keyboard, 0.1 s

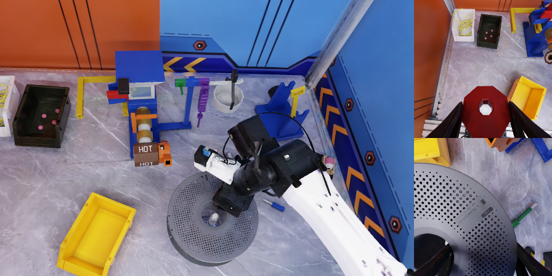R 132 655 254, -27 95 13, 46 1 89, 76. L -342 547 176, -10 80 59, 98 0 17, 64. Camera 847, 12 85 51, 99 -14 0

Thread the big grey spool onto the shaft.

R> x14 L> x13
